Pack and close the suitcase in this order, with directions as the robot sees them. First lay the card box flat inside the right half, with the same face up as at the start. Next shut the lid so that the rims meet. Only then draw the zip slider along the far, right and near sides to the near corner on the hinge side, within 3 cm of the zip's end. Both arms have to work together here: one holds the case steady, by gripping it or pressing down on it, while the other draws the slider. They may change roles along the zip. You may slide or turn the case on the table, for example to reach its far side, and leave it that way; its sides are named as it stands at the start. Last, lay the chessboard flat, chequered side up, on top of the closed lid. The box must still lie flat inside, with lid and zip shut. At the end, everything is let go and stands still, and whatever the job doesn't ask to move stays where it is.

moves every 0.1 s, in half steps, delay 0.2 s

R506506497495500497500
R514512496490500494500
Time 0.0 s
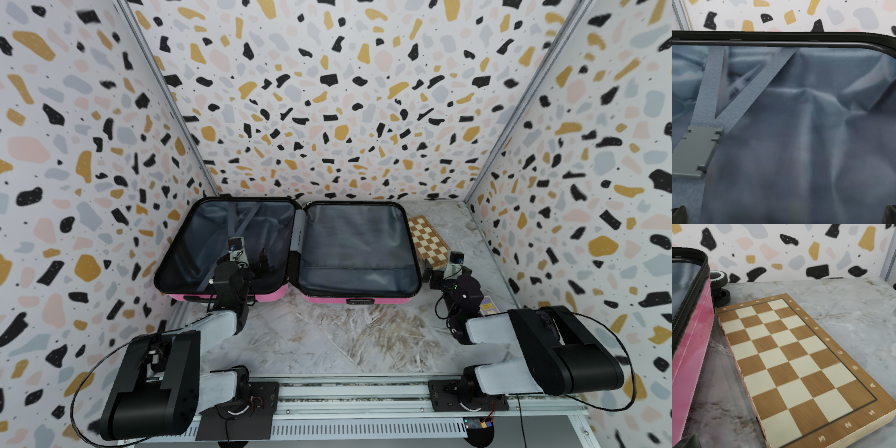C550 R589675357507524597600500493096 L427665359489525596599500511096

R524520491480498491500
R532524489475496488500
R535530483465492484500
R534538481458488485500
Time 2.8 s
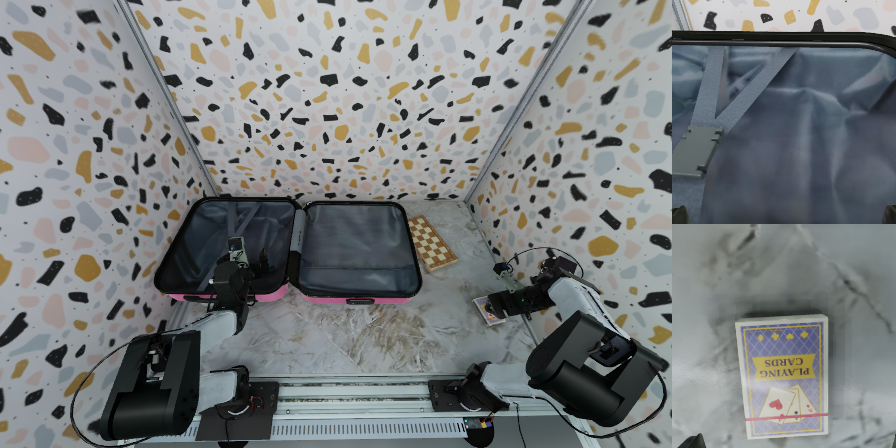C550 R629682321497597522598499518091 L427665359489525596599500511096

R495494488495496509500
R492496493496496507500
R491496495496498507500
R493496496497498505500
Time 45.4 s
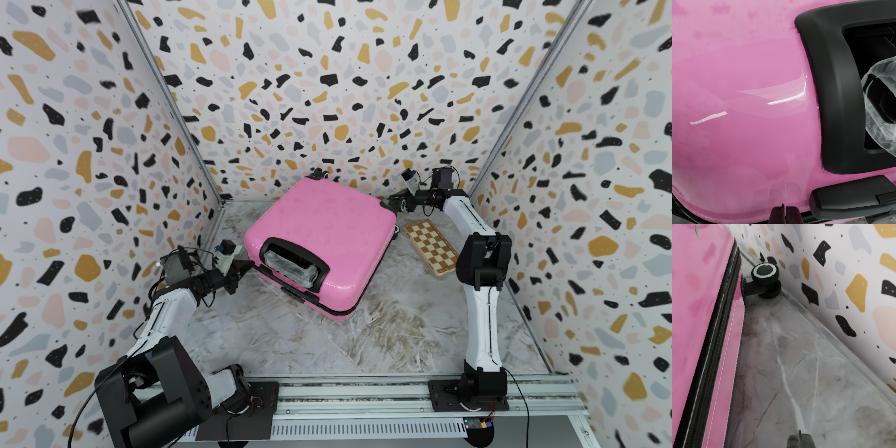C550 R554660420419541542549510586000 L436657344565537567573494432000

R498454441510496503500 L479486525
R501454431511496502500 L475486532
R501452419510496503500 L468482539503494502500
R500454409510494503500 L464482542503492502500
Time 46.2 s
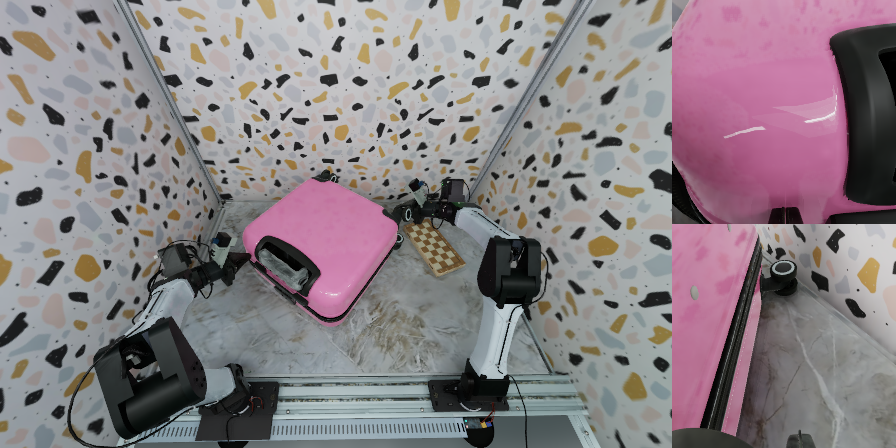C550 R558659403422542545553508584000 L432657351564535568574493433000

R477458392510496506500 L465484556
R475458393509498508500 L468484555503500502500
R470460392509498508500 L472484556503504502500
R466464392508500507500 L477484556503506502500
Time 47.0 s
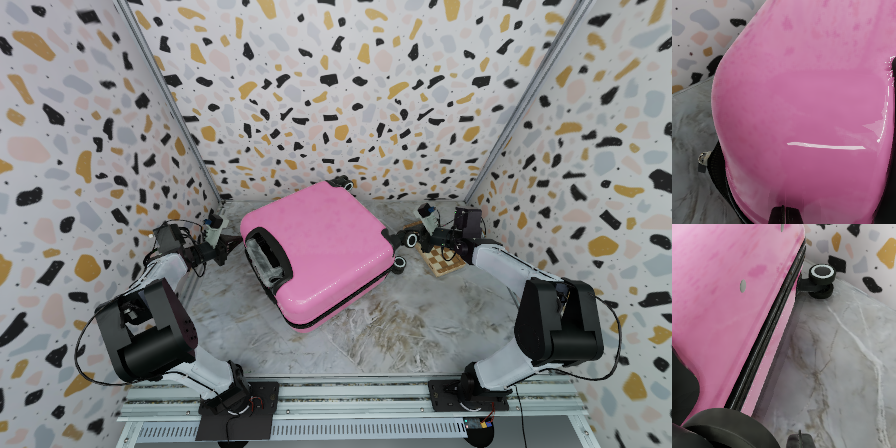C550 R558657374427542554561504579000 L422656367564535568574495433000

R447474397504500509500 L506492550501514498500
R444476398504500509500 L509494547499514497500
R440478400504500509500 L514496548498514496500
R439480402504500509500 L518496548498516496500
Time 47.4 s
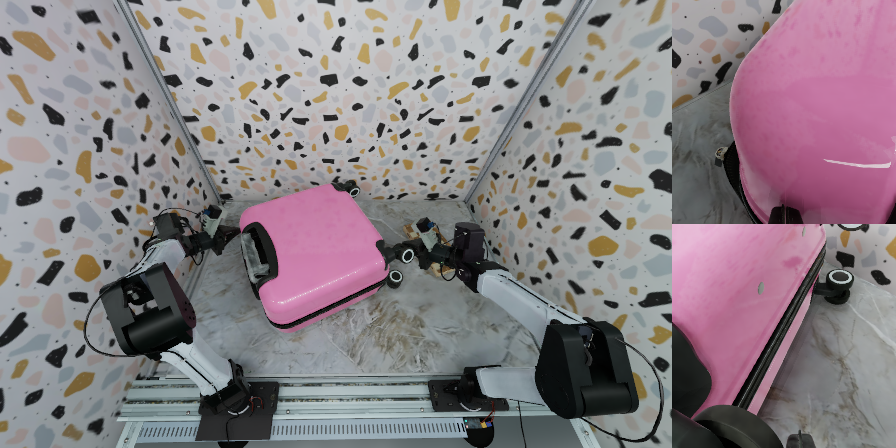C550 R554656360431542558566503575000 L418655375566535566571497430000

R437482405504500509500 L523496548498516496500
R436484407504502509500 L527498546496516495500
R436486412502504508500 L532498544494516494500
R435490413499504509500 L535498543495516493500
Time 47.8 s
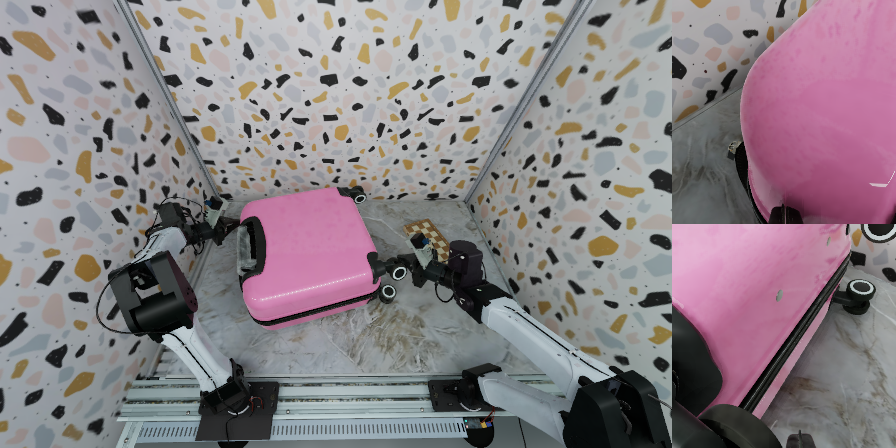C550 R547654346433542562569501573000 L417655384569535563568499427000

R438494420499506509500 L539500541495516493500
R442498425499508509500 L541500540493516492500
R444500430498510508500 L545502538493518492500
R445502435498512508500 L548502537493518492500
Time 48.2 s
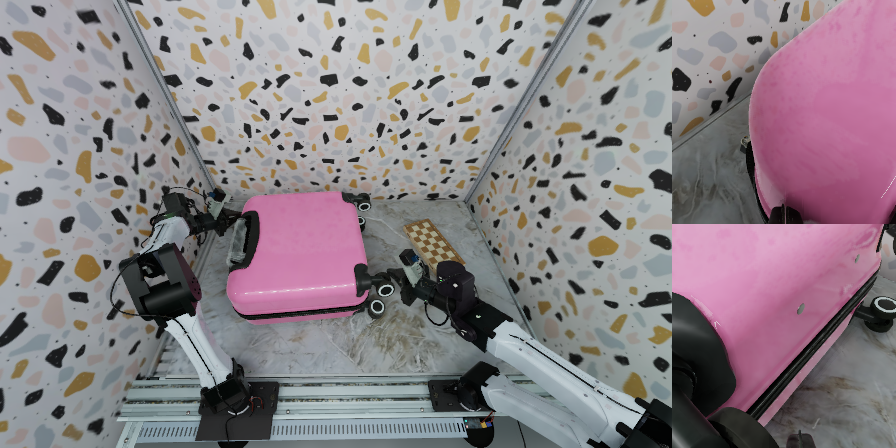C550 R537652333435540565570500571000 L417655392571535561565500424000

R444502442498514508500 L551502536494518490500
R444502444498516508500 L552502535494516487500
R440498449499516509500 L554502534496516484500
R435490453501518510500 L556502535497516482500
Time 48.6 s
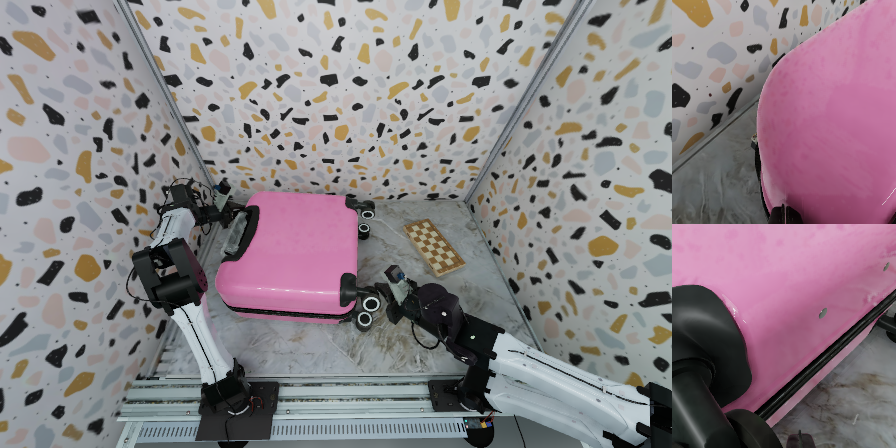C550 R527653322437540567573499569000 L419655400574535557561501421000

R433484461500516512500 L556502535498518480500
R439480466502516513500 L556502531499518478500
R450480475501514514500 L553500524497516477500
R469482486501510514500 L545500510493514480500
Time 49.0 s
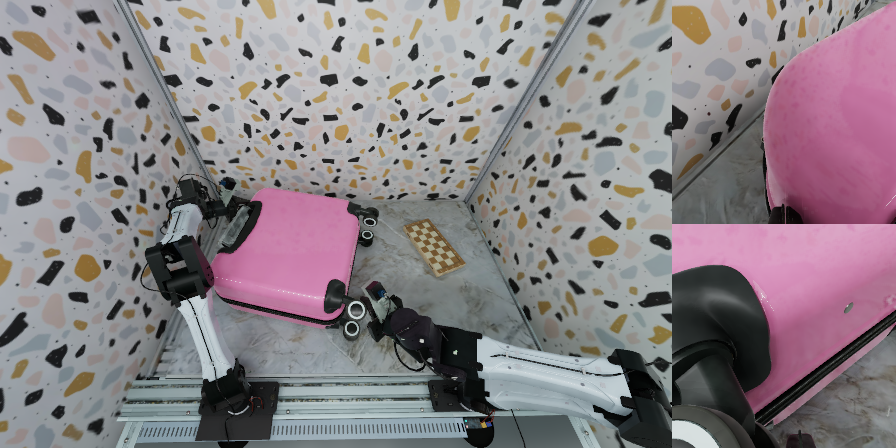C550 R516654314442542570576497565000 L422655407578531555557502418000

R472480488501506514500 L544498507494514483500
R472480488501504514500 L544498507495514485500
R465480484501502514500 L544498507495514485500
R465480484499500513500 L544498507495514485500
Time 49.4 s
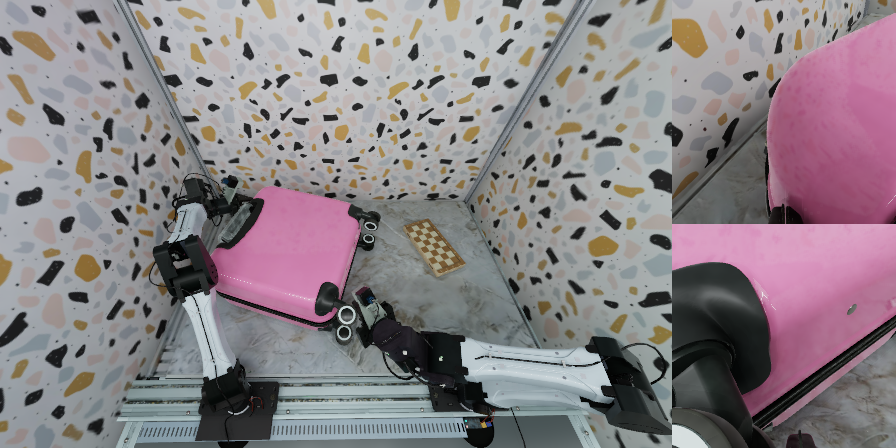C550 R512655312446541573580497560000 L424656410581526553554501416000

R467480485499498513500 L542500504492512486500
R470480487499498513500 L539500500492512486500
R470480487499498513500 L539502500492512486500
R469480486499498513500 L541500501492512486500
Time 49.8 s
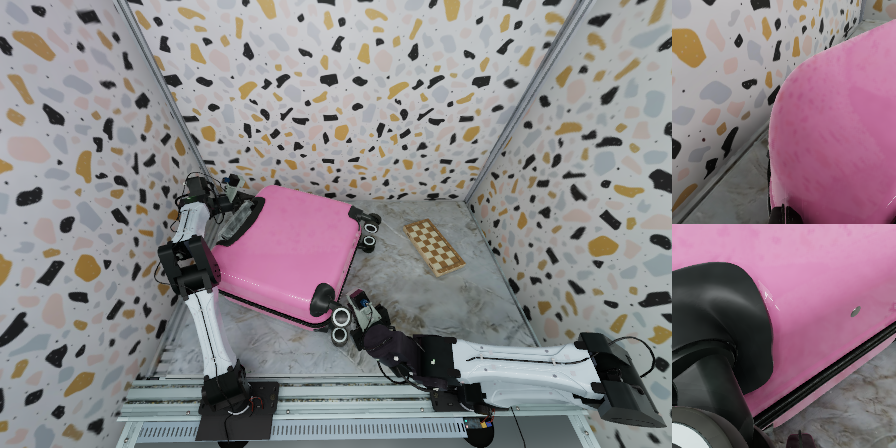C550 R509655310447541574581496559000 L426655412582524551553501415000

R470480487499496513500 L541502501492512486500
R475480488499496513500 L539502497491510488500
R480480491498496515500 L537502496491510488500
R480480491498496515500 L535502495492510490500
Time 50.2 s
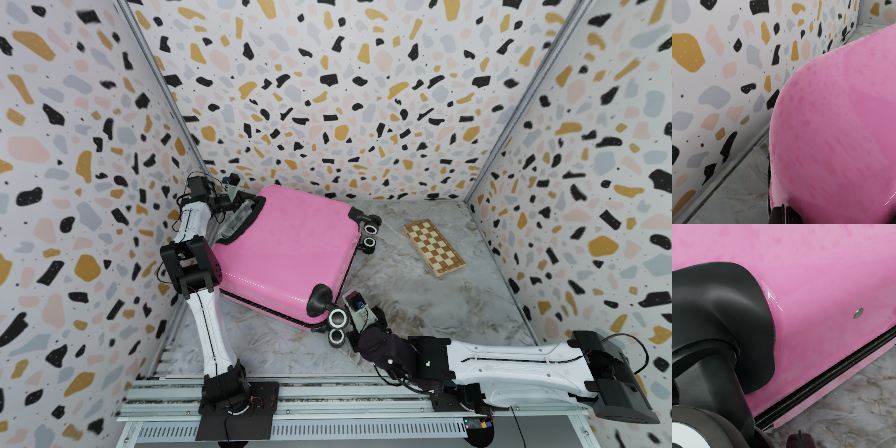C550 R507655310448541575581496559000 L426655413583522550552501414000

R480480491498496515500 L537502496492510490500
R480480491499496513500 L537502496492510490500
R482480492499496513500 L534502494493508492500
R486480496500496512500 L529502494493508492500
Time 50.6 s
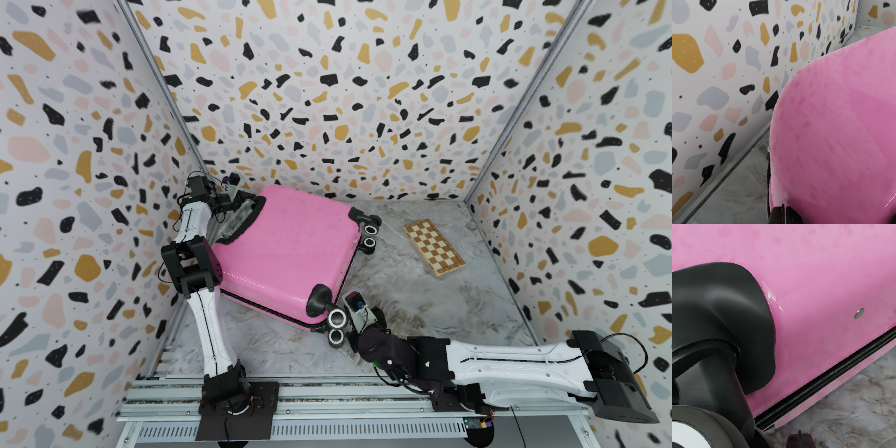C550 R506655309448541575581497559000 L427655413584522550551500414000

R489482498501498510500 L523504493495506493500
R496484502500500507500 L514504492496506495500
R500490504 L506504494496504495500
R506496506 L500502496
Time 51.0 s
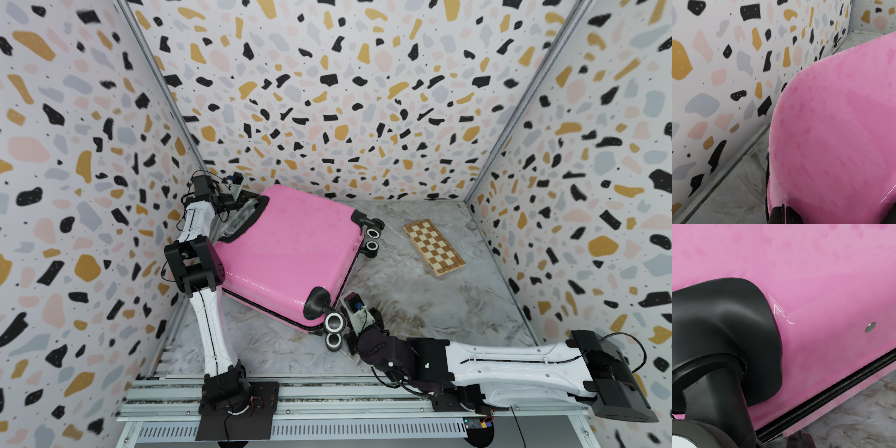C550 R504653308444539573579501561000 L430655413586521548549498413000

R509500505 L499502497
R509502505
R508502502
R508502502
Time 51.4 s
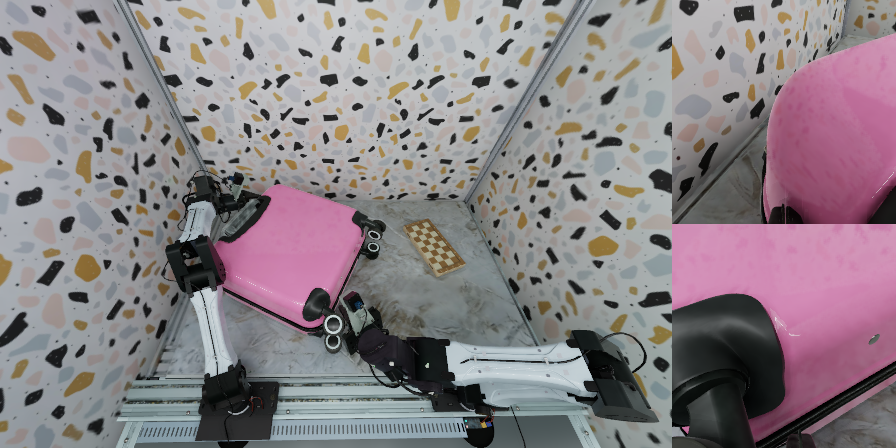C550 R503652308442538572579503561000 L431655413587519546548495412000

R508502502
R508504502
R506504501
R506506501 L496500502
R506506501 L496500502
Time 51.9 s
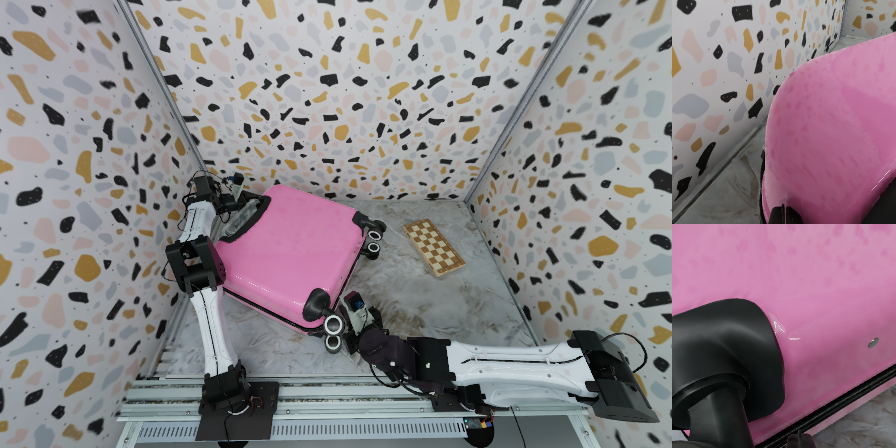C550 R503652308442538572579504561000 L431655412587519545547495412000

R506508501
R506506501
R503506502
R503504502
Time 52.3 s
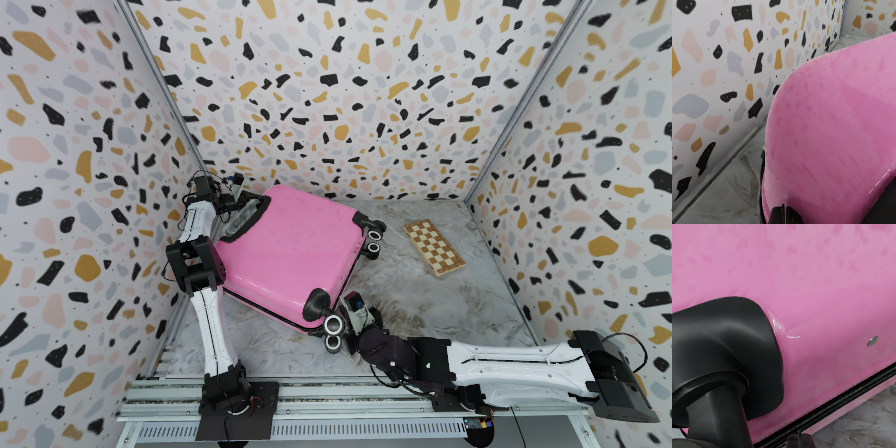C550 R503652308442538572579503561000 L431655412587519545547495412000

R503504502
hold
R518496497 L482494494503498499500
R534492490 L470488487505496496500
R552490494499500497514 L452478479506496494500
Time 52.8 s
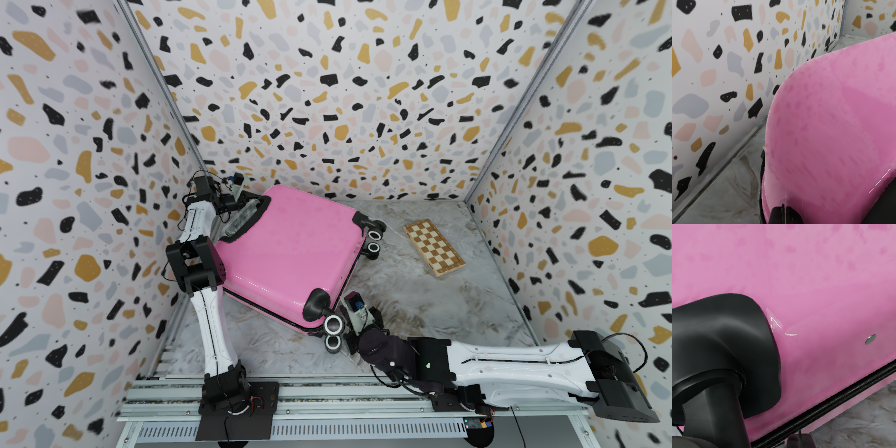C550 R504652308443538572579502561000 L431655412587520545547495412000

R564502501498500492505 L436466474507492492500
R560528528494498487500 L427444478506486501500
R549550552489496482500 L421434484507480508500
R538564562487492479507 L412422488505476515500
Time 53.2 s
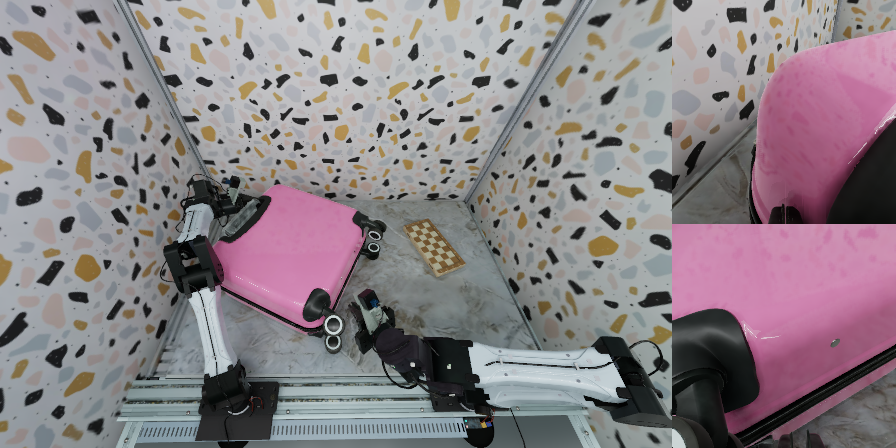C550 R511647308443536574580505560004 L429656410589515543545490411000

R523568555484484484509 L421398484505472524500
R514568552482480492507 L433384480502470532500
R508568553483478497500 L445386475498466536500
R494548531487478502500 L450410482500470532500
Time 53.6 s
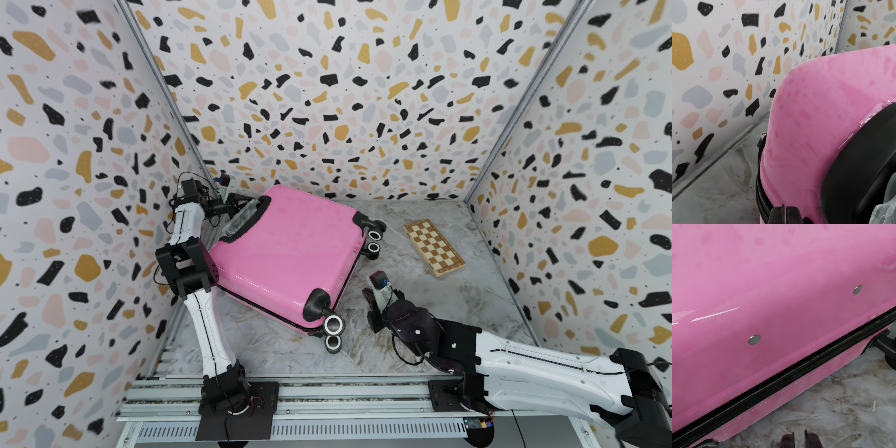C550 R520653320449544574583503556006 L423651407587516547549486414000

R490542529489478507500 L462422478495470532500
R492536537489480515500 L473432475489470531500
R502546557489484519500 L483432469482468531500
R497538537492484514500 L480442475487472527500
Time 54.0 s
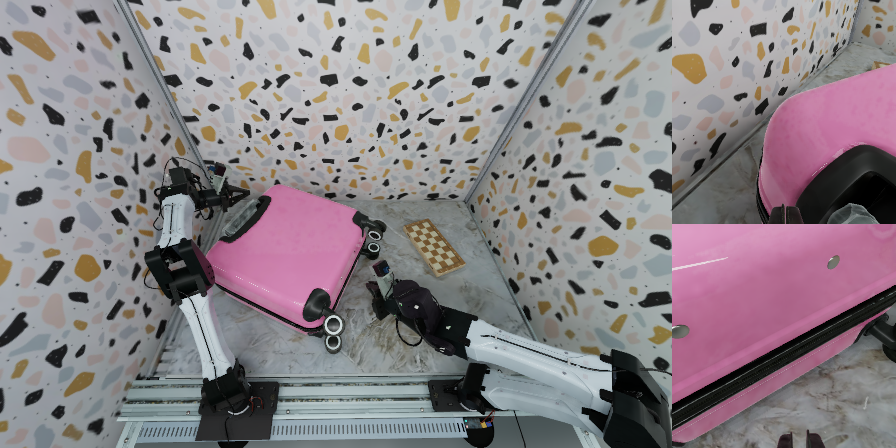C550 R524660329447549569581507558007 L423640404582525552556488418000

R492530534495480520508 L492446470486472529500
R494520543497480526508 L499452467483470529500
R508528562496482530505 L505450459478468529500
R500522539498484524500 L493454468487472527500
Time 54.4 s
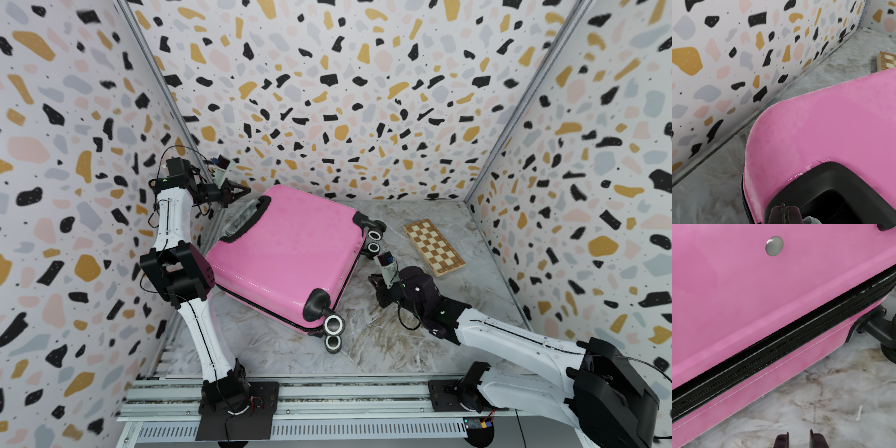C550 R528666338443550565580516558012 L427633400577536553561486422000

R496512535501478526500 L495458465487472527500
R497504540504476533500 L496470459482470527500
R513512561502480536500 L505474452477466528500
R504506541503482527500 L493470464488470525500
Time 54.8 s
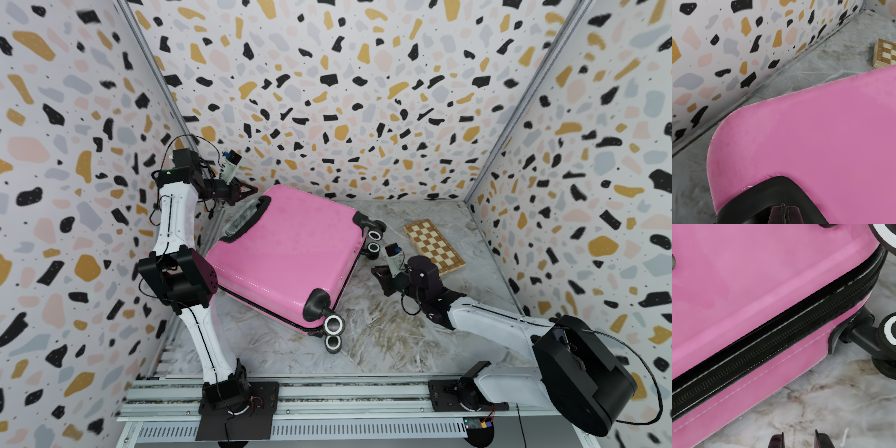C550 R532671348437546563577527557015 L435629394571547552565483426000

R496488539510476531508 L495470460489470526500
R497474554515474534508 L495478458487468527500
R512482572515476539505 L501484450481466528500
R506486550511480529500 L491480464489470526500
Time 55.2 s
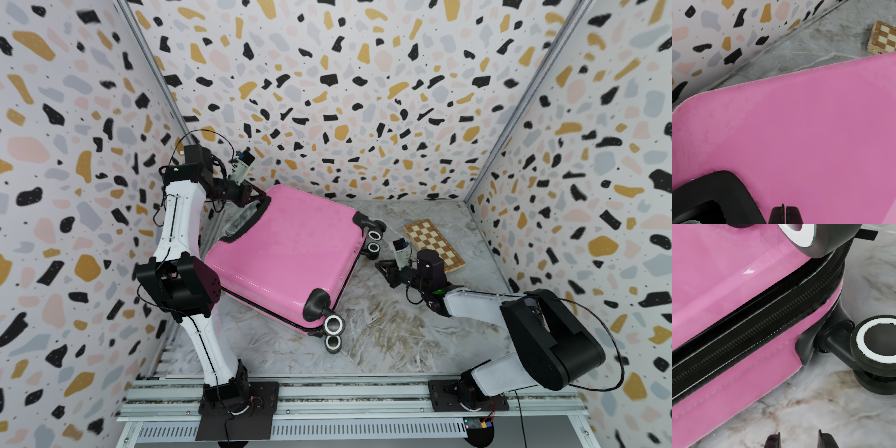C550 R536676356431540560572536559020 L444627387566558548569479431000

R498484543513474529505 L491482460489470526500
R499480550517470531500 L488488456488466528500
R507490567517468531500 L495494446483464529500
R510496543512474523500 L487486462492470525500
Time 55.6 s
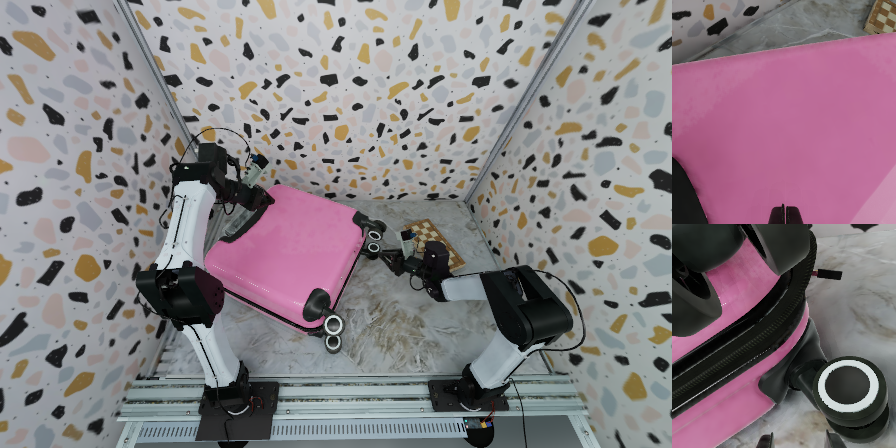C550 R540677368423528558564544563026 L452627380559568544574477436000

R498496536514470520500 L486488460494468526500
R491496539517464519500 L485496454493466528500
R493506556518464520500 L490502446489464531500
R498514555515464518506 L499498442492464534500
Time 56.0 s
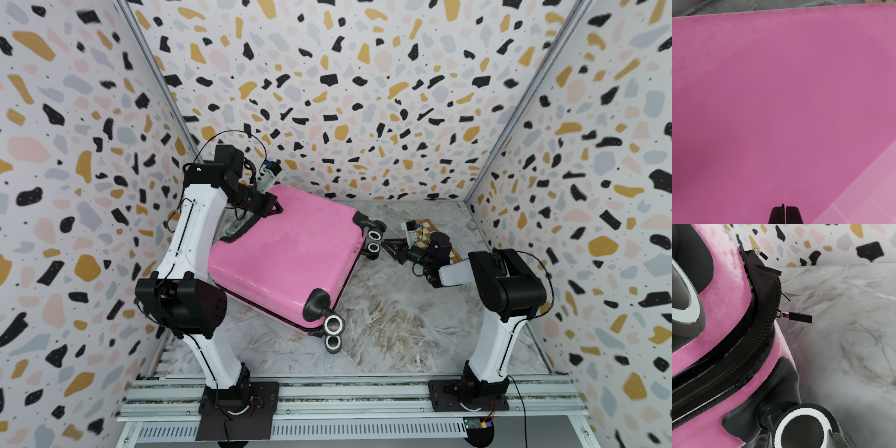C550 R543677379416516552553546571027 L459629371551577538578476442000

R492514546513464514506 L496498444493462535500
R483510537512464512500 L485502450493462535500
R485510514509472508500 L468496472500464528500
R483516506504476505500 L460496481503464527500
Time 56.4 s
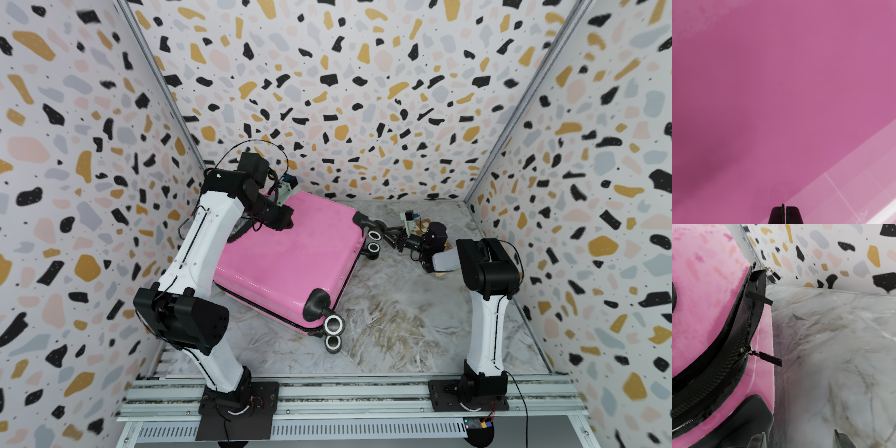C550 R543677392409505542540543581033 L468632360540586530583479448000

R482520503502478504500 L461496484506466525500
R481520509502480504500 L465492484508470526500
R480524507501482503500 L469488486512474523500
R481526501499484502500 L463484497513474521500
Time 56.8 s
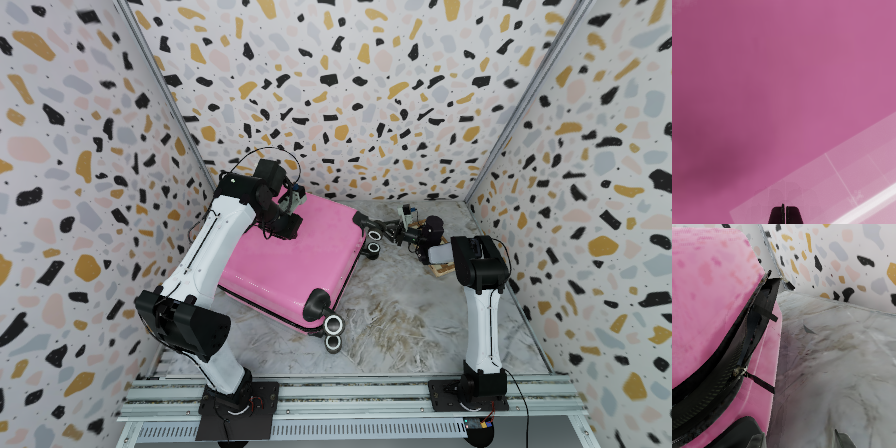C550 R541676397406500534532538587033 L471635353530592526588484455000

R480526495497486501500 L458484501514474520500
R476526493496488500500 L458484505515474518500
R473528491496490500500 L460484505516476516500
R470530492493490500500 L460482505516478516500
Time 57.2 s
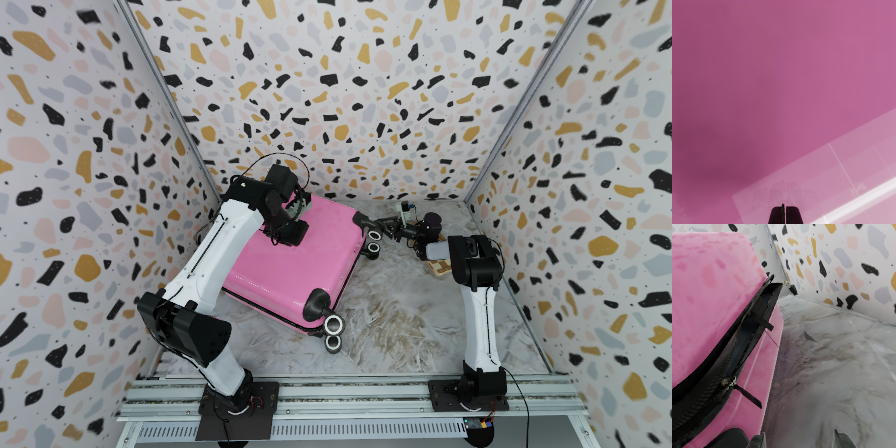C550 R540675400405498531529536589033 L474636349525594524590487457000

R472534493493490500500 L460480505516478516500
R481534493491492499500 L459478511518480513500
R488534493491494499500 L457478514518480513500
R492532490491494499500 L455476518519480511500
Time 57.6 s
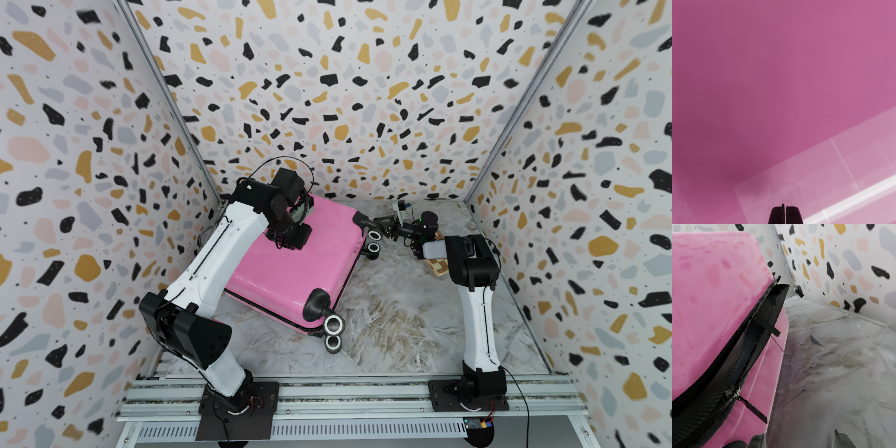C550 R537675400404498529526535590033 L475637347521595522591490459000

R492532490491494499500 L456476520519482511500
R492532490491494499500 L457476519520482509500
R493530492493494500500 L457476519520484509500
R493528492494494499500 L464476518518486508500
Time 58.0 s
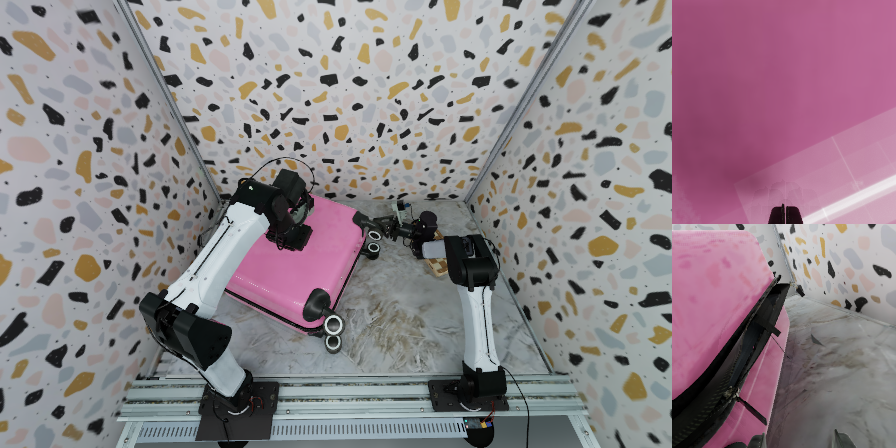C550 R536675401404498529526536590033 L474638346520595523591491460000

R493518492496496500500 L471482522515488506500
R494504494 L479494520510490506500
R498498496 L489500515505494503500
L496502507
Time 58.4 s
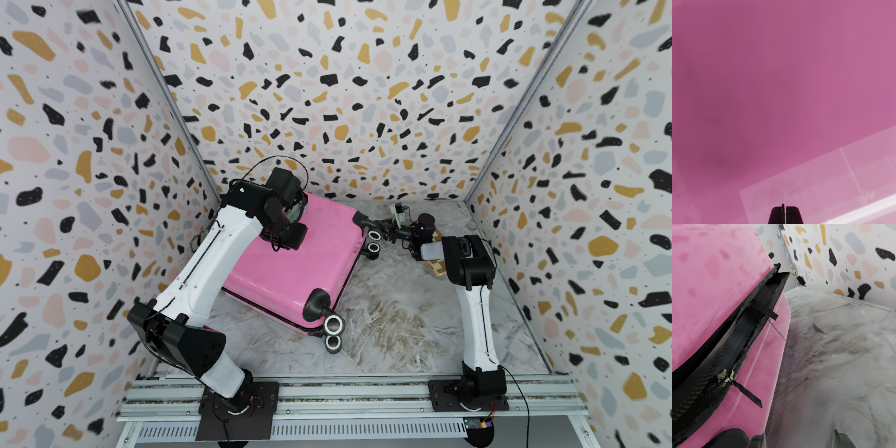C550 R536679400404499527525539589033 L471635347516594530593495465000

hold
hold
hold
hold
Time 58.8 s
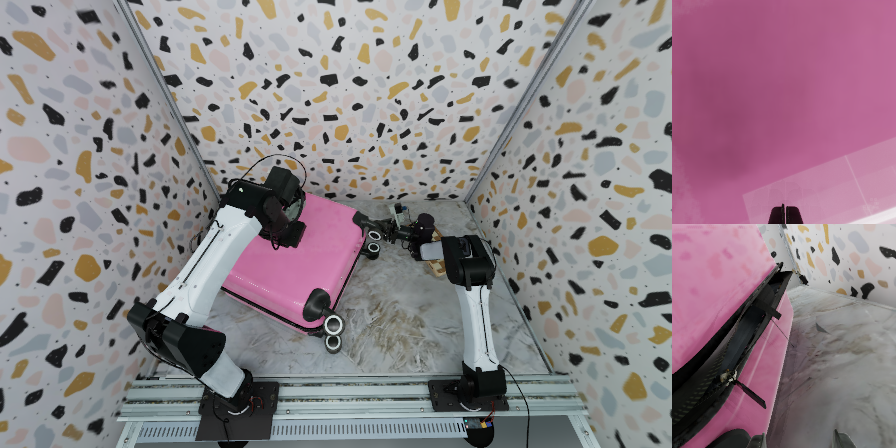C550 R535679399404499526524539589033 L470634349514594532594497467000

hold
hold
hold
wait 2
R490498497500498500500 L501510498
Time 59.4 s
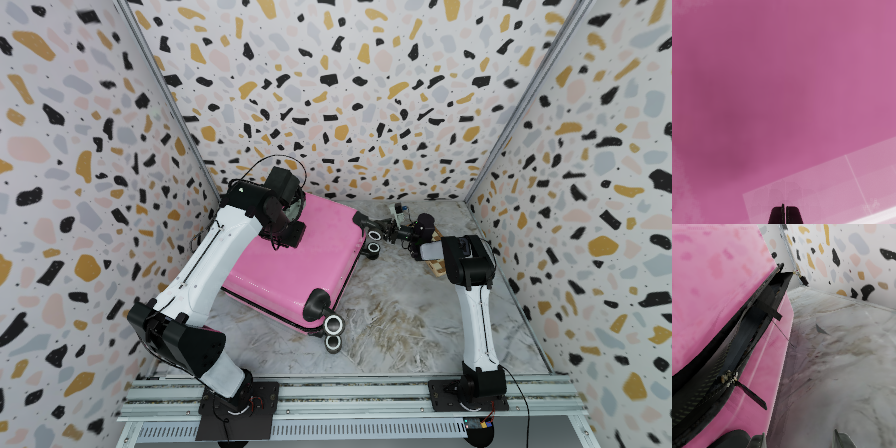C550 R535679399404499526524538589033 L470635349514594532594497467000

R480496491503498499500 L500522500
R472494488 L500526500
R466492487504496500500 L501518503
R465486489506496501500 L503510506505502499500
R469480494509498501500 L503508506507502500500
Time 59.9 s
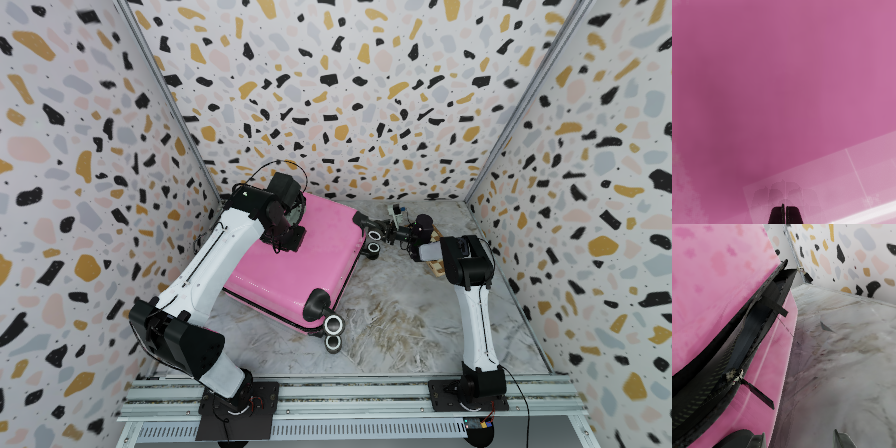C550 R533680398403499525522539589033 L469639348513595529594498467000

R473482496509500501500 L503510506505502499500
R473482496506500501500 L503512506
R482484499506500501500 L503512506505502499500
R490484501 L503516506
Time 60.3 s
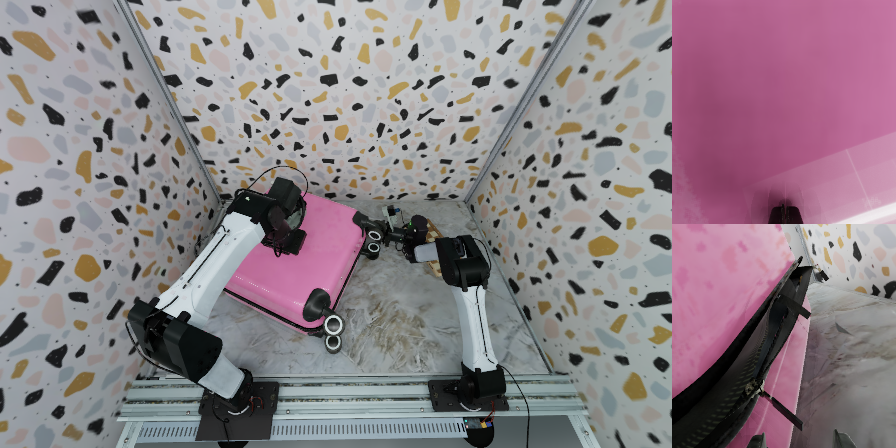C550 R528679396402498522520537591033 L469642348513595530594498467000

R497486501504500500500 L501522505
R499484497506498501500 L501528505
R498486496506498501500 L502528504
R497484494506496501500 L501528503
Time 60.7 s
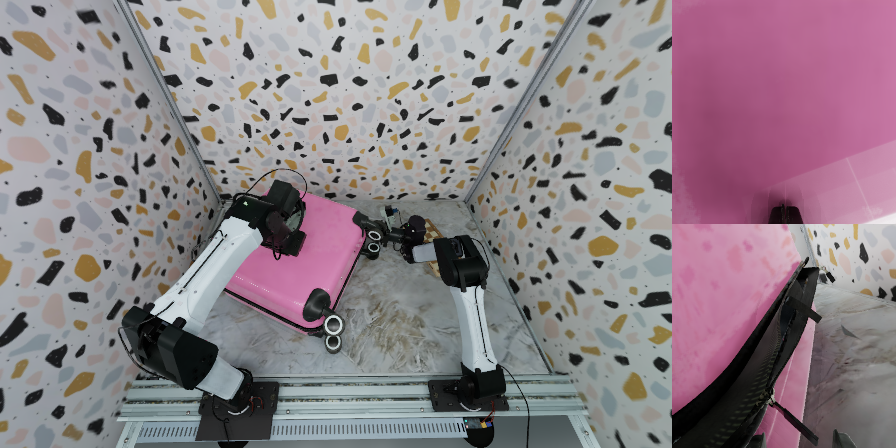C550 R526679395402498521519536591033 L469642348514593534594497467000

R497486489504492500500 L502528501494502503500
R496486486504490500495 L500528500491502504500
R497486485505490499495 L499528497491502504500
R498486487506492501492 L499530497491502504500
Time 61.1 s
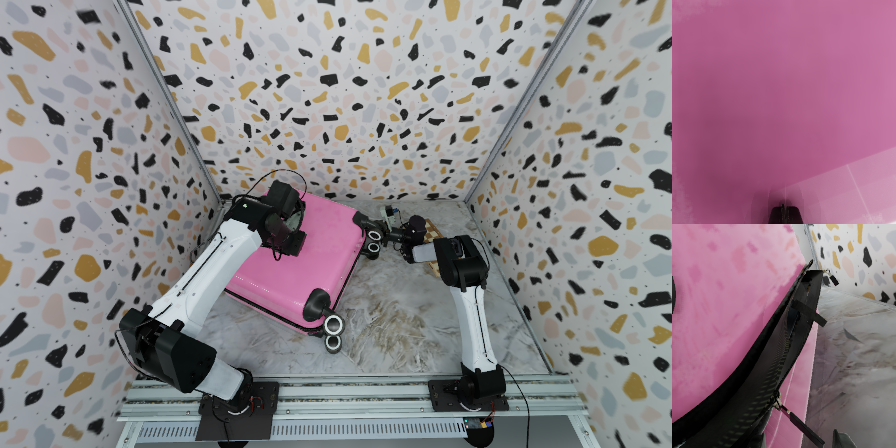C550 R526678394402497519517534592032 L469642349515592536594497467000

R497486489504492500494 L499528497491502504500
R498486492504494500492 L498528496491502504500
R498488496503496499495 L499528495490502506500
R498488499 L499528495490502506500
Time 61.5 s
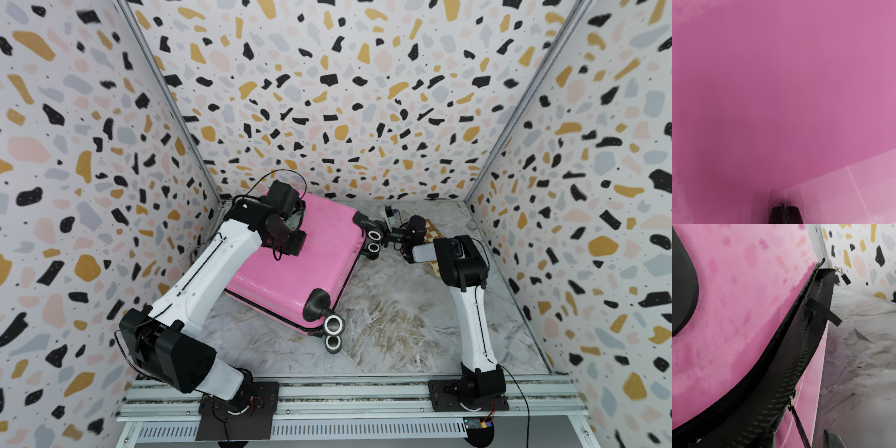C550 R526678393401497515514533593022 L470642349515592537594497467000

R500488500 L498528492490502506500
R500488500 L498528492490502506500
R499488502 L498528492488502505500
R499490502503500499495 L500528493488502505500
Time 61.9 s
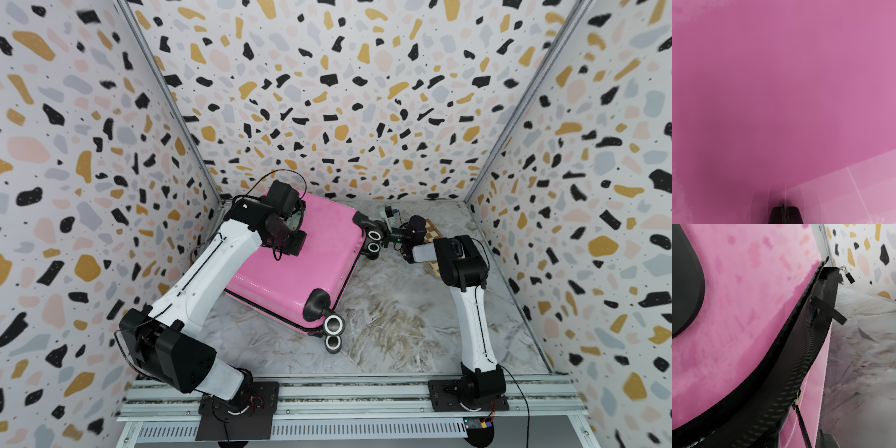C550 R525678392401497514513533594019 L470642350516592537594497467000

R499488502503500499495 L498528492488502505500
R499488502 L498528492490500506500
R499486502 L498528492488500505500
R499488502 L498528492488502505500
